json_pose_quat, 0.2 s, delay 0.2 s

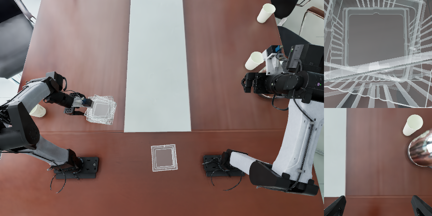R 278 -396 304, 48 1 -88, -1 -100 -2, 95. L 268 328 30, -9 -46 -88, -99 15 2, 56. Camera 4 -40 874, 30 -2 -95, -1 -100 1
{"right": {"position": [0.278, -0.396, 0.304], "rotation": [0.009, -0.969, 0.009, -0.245], "gripper": 0.095}, "left": {"position": [0.268, 0.328, 0.030], "rotation": [0.188, 0.633, -0.736, 0.149], "gripper": 0.056}}

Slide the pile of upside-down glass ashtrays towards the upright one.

{"left": {"position": [0.264, 0.313, 0.036], "rotation": [0.196, 0.632, -0.733, 0.157]}}
